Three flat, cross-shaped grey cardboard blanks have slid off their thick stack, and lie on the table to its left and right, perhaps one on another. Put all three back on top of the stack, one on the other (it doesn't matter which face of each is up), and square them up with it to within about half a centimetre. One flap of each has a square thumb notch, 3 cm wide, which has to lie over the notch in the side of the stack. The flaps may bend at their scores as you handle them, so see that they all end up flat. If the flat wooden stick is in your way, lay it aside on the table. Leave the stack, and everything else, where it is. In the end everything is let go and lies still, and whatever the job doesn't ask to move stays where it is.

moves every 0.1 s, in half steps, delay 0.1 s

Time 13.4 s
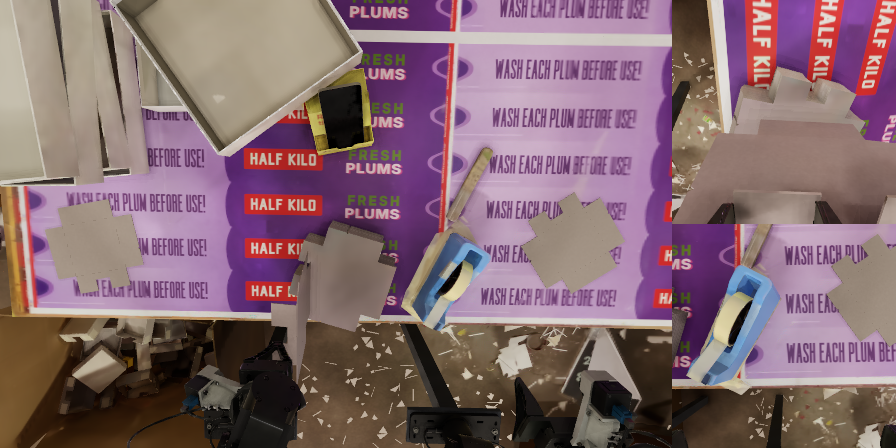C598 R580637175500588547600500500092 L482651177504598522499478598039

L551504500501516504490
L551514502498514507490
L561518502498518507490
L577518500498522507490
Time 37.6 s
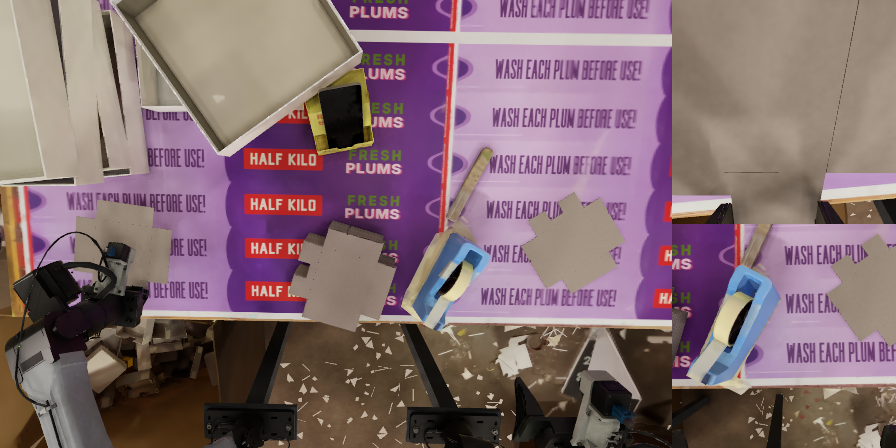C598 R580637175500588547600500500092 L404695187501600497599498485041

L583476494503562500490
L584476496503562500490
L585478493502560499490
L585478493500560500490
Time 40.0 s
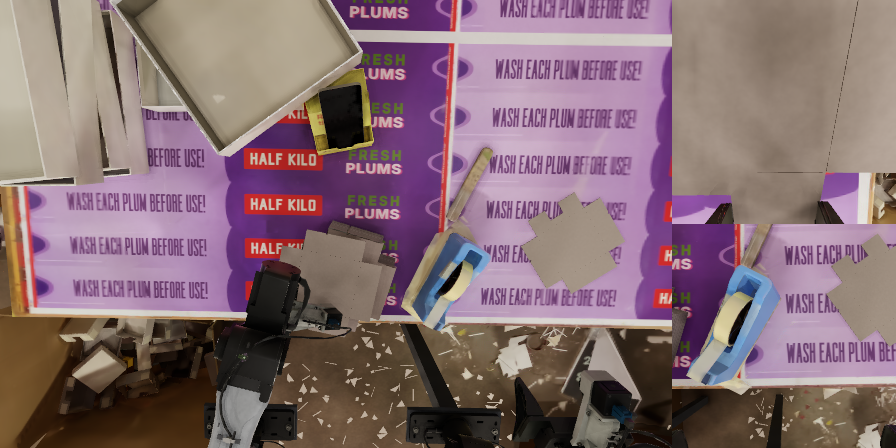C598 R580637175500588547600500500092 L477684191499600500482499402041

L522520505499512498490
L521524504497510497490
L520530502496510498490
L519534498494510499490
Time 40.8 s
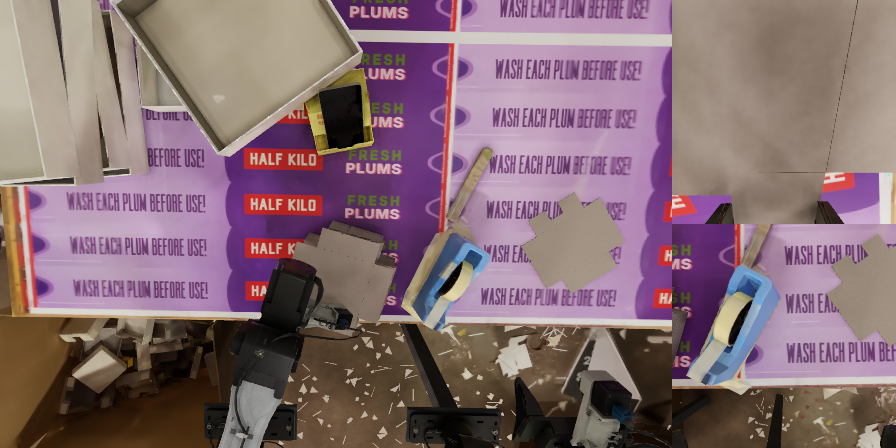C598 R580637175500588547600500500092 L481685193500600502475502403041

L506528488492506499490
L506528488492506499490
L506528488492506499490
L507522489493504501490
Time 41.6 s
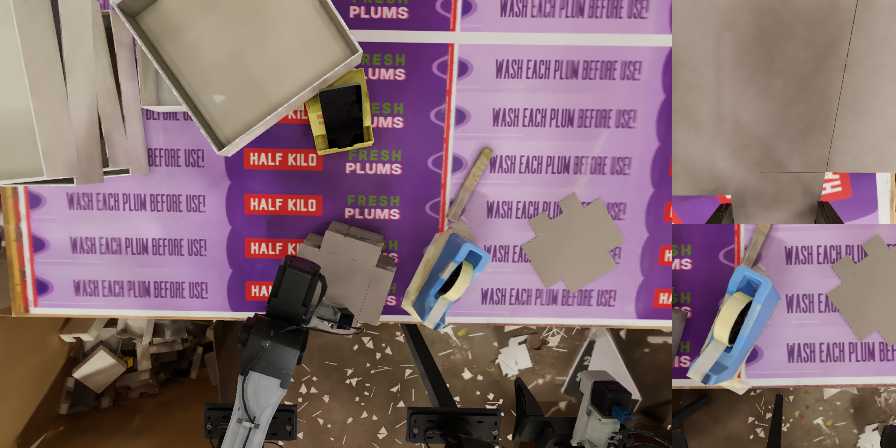C598 R580637175500588547600500500092 L482689191499600499473498404041

hold
hold
L503506500
L507512502
L508516501499498498490
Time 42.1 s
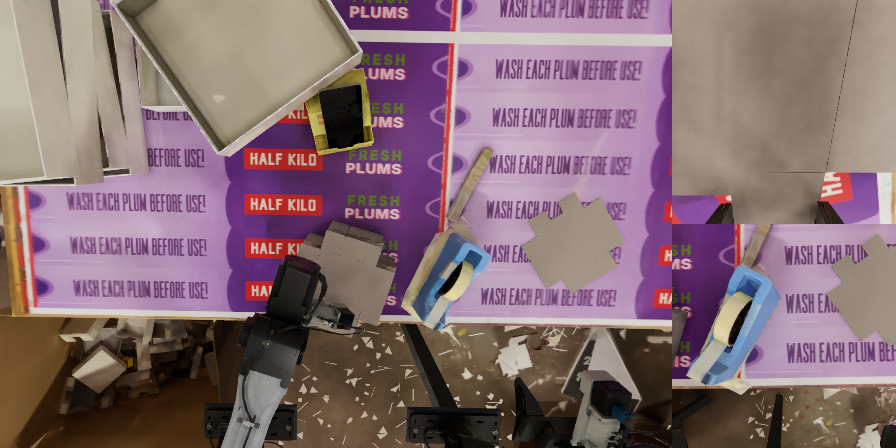C598 R580637175500588547600500500092 L482690191500600499473499404041

L507516499
L506516498498496501490
L506516498
L507516499
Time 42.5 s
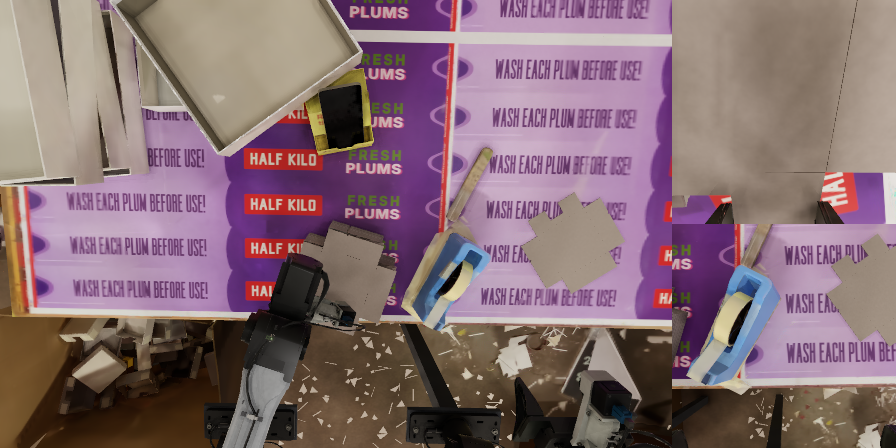C598 R580637175500588547600500500092 L483692191500600499472499404041

L503510500
L500506500
hold
hold
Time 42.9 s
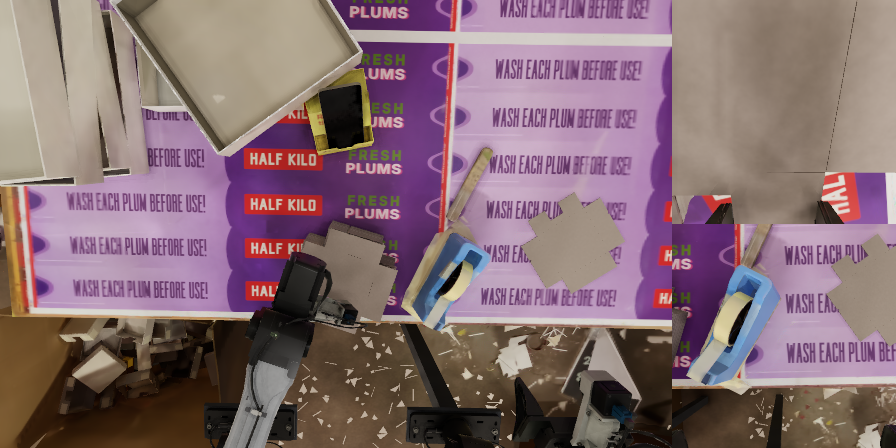C598 R580637175500588547600500500092 L484694191500600498472498404041

hold
L497500500500492500490
L497500500500492500490
L497500500500494500490
hold
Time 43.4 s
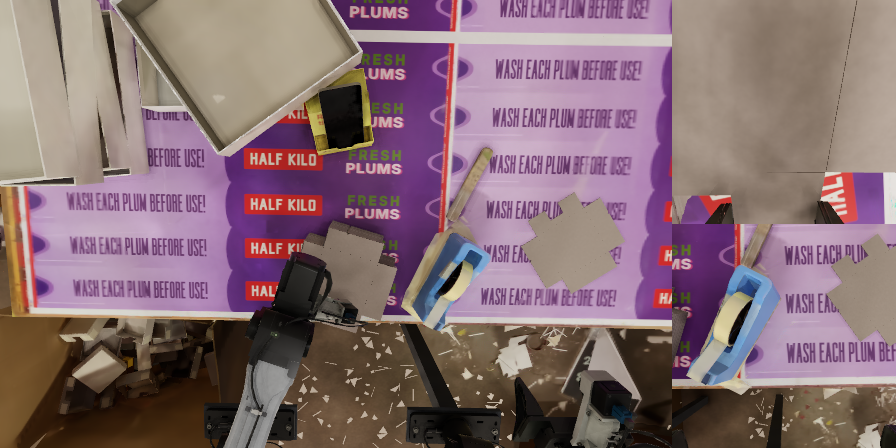C598 R580637175500588547600500500092 L484694191500600498474498403041

hold
hold
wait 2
L499498498
L499498498500502500516
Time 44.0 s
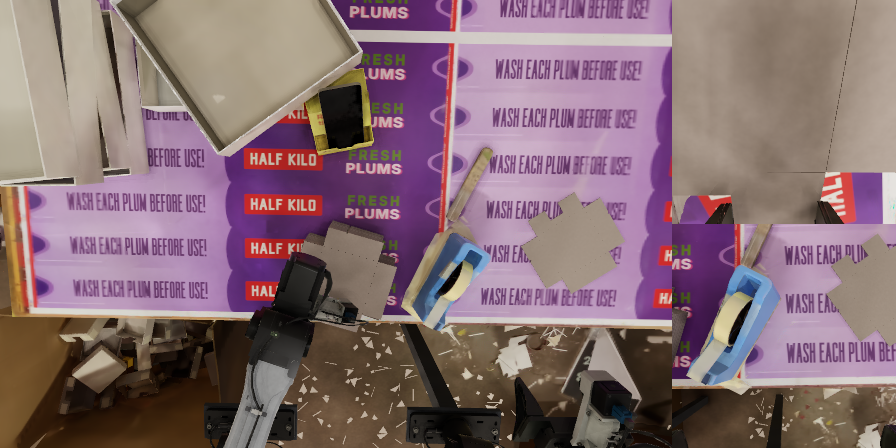C598 R580637175500588547600500500092 L484694191500600498476498403041

L499498498500502500516
L500498500500502500510
hold
hold
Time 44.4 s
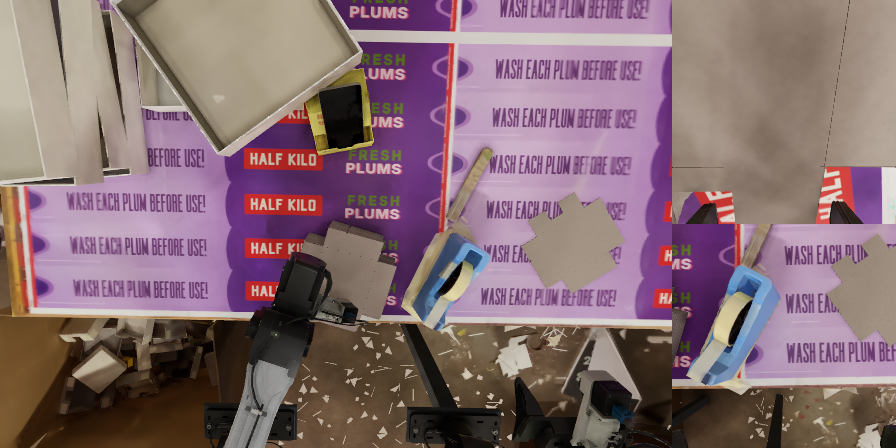C598 R580637175500588547600500500092 L483694191500600498476498403056

hold
L497490500
L496484501
L498452504
L501422507
L505430519510500497500
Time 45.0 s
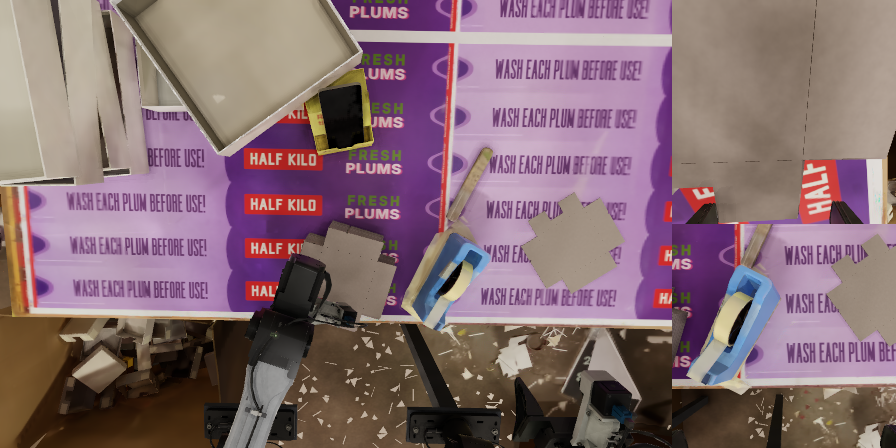C598 R580637175500588547600500500092 L483692189498600494475494403056

L505454522513500497500
L502474512509500498500
L502474512509500498500
L502474512509500498500
L502474512509500498500
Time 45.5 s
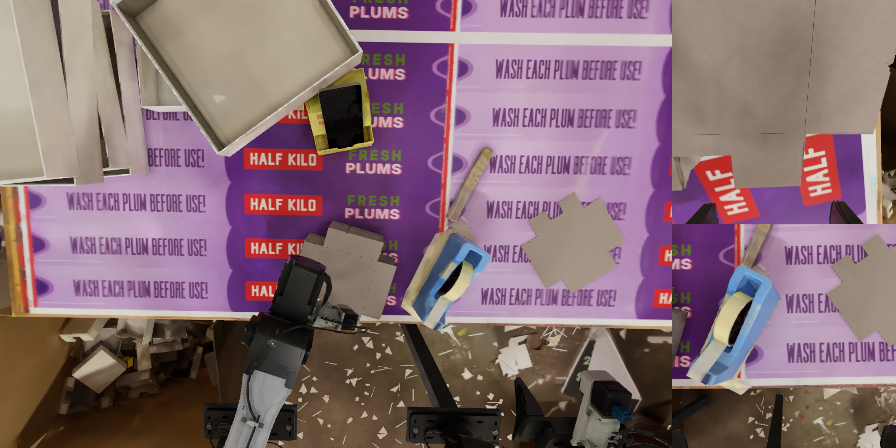C598 R580637175500588547600500500092 L483687190499600495475495403056

L500478510509500498500
L501482507506500498500
L499486506
L500494503
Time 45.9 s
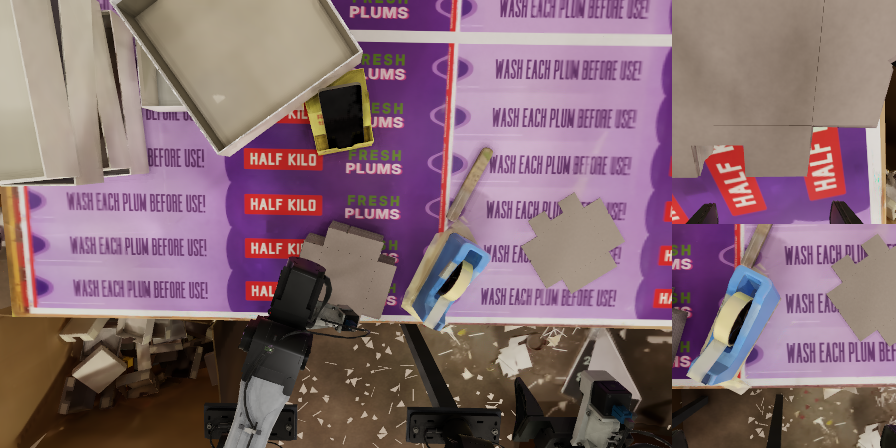C598 R580637175500588547600500500092 L484685191500600498475499403056

hold
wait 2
R509522518497494500491 L469496494500490500500
R519542536492488499491 L440490489500480500500
R525564550486482499495 L418488484498472501500
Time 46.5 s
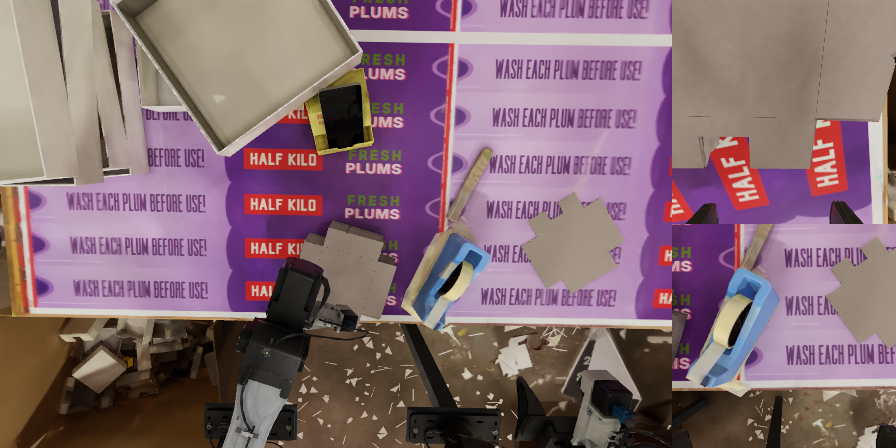C598 R580637176500588548600500500088 L483684192500600499476500403056

R527578553483478498490 L413494478496468501500
R527576553484476500490 L415502474491468502500
R525570550487476500495 L417504474491468502500
R525572550487476500490 L417504474493468501500
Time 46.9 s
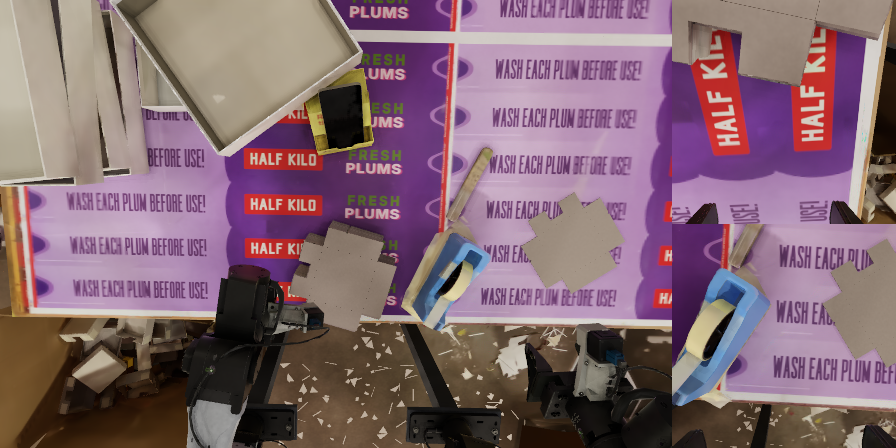C598 R586648186497591541600499508075 L467679191501600502493502400056

R525572550487474500490 L417504474493466501500
R526574548486476499495 L416502473493466501500
R526572551486474499490 L417502474492466499500
R527564555490476498490 L417502474492468499500
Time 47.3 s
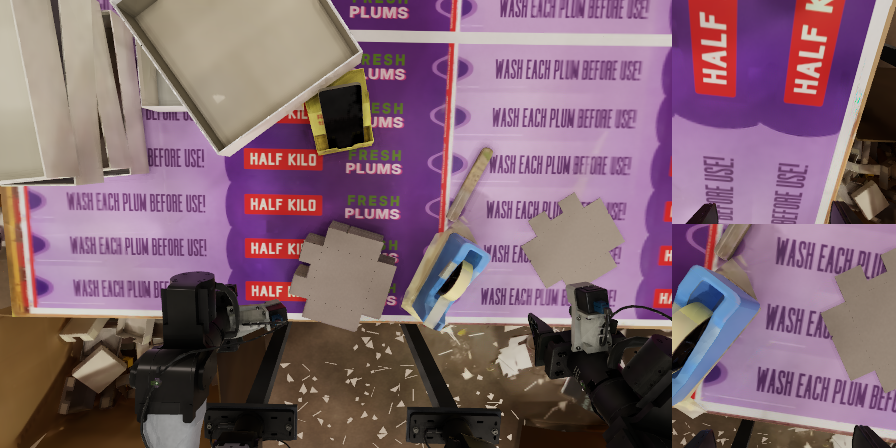C598 R590660194494594532598500519063 L453676189500600502511502401056

R531554560495476497495 L420502477492468499500
R532548562497476497500 L422496483496468498500
R533550563495476497500 L420490487499468498500
R533552563495476497500 L420488493500468500500
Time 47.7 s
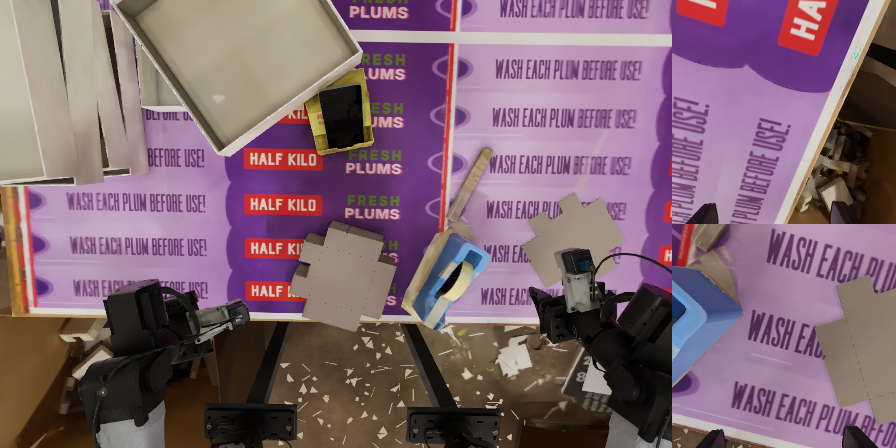C598 R595671202491597525596501529057 L438675185501600499529499404056

R533556560493476495500 L420490493500468500500
R534556558493476495500 L420494493497468500500
R535556556493478495500 L420500493496468498500
R538558554492478493500 L418506494495468497500
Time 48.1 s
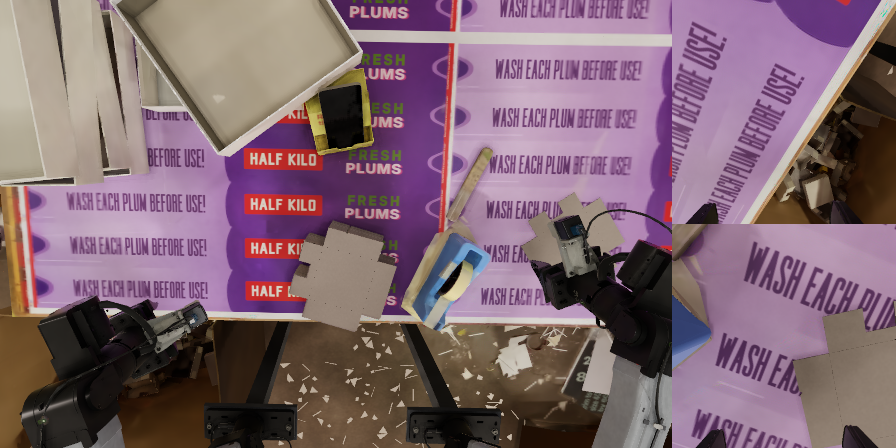C598 R599681213490598520592502539057 L424670183499600503545503411056

R537558549492478491500 L420512493493468498500
R537554545494480489500 L427512495495470497500
R528540531495484491500 L446514500495476497500
R524534527495486491500 L468520502495486497500
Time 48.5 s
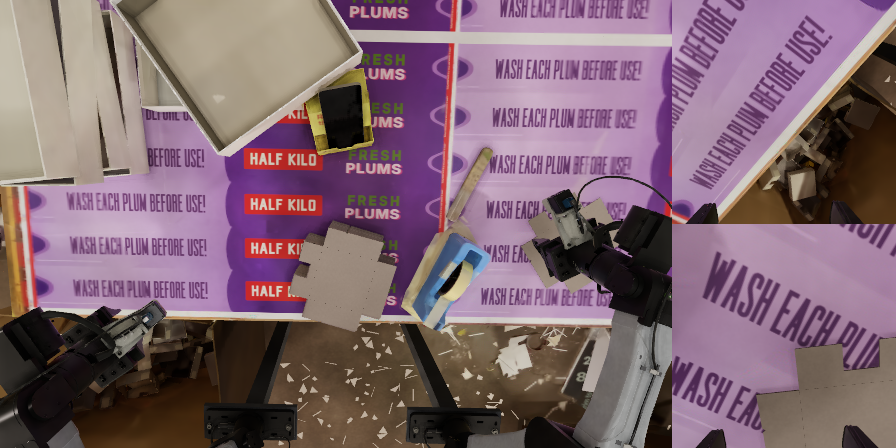C598 R603690221491599515588501548057 L412667181498600504558504419056

R523528525497488490500 L488524504493492495500
R522528524500488490500 L495526504492494496500
R517528517498490491500 L497526505492496496500
R514524517498490491500 L497526505492496496500
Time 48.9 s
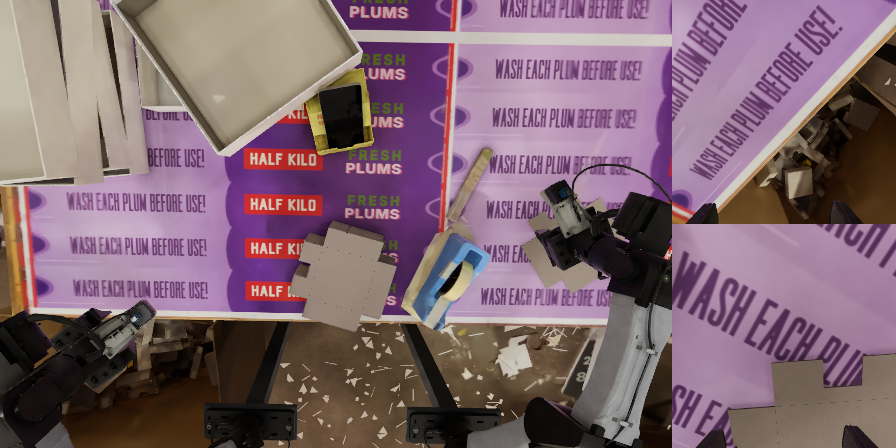C598 R606694224494599513586498552057 L409667181498600504561504421056

R514520520499492493500 L497526505492496496500
R514520520499492493500 L497522503495496497500
R512522518499494493500 L498512501
R511522514498494494500 L500504500
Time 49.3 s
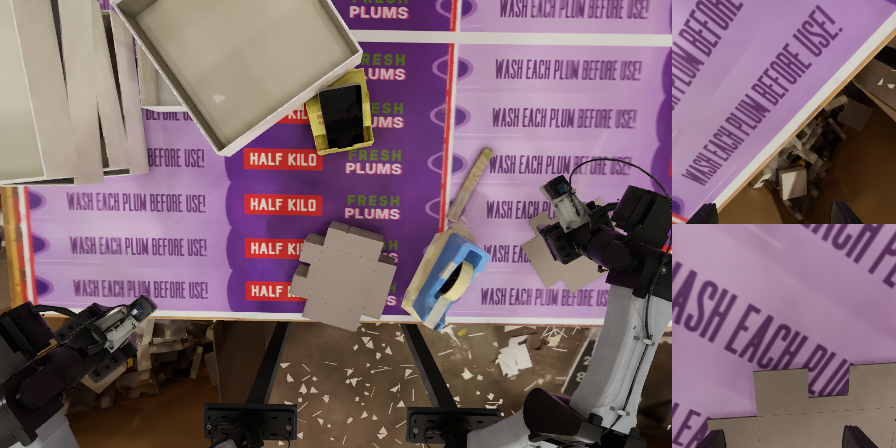C598 R608696226497599513584495554057 L409669181500600501562501421056

R509518511499494496500 L500504497
R508514509499494496500
R505510506
R503510507
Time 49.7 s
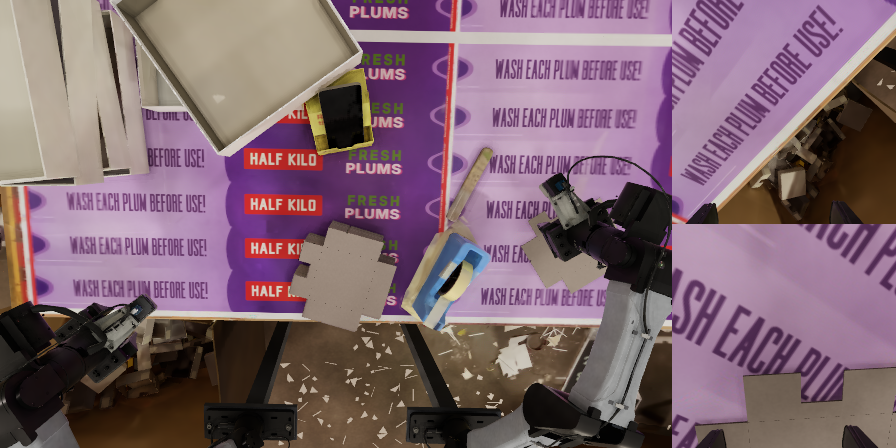C598 R609698227499599513583494555057 L409669181500600501562501422056

R503510507 L502504499
R503510507
R501510504
R500506503
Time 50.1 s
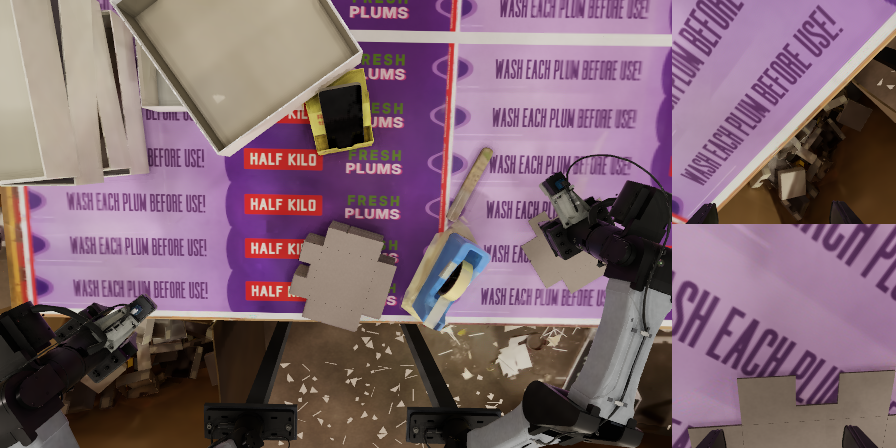C598 R609699227499599512583494556057 L409669181500600501562501422056

hold
hold
hold
hold
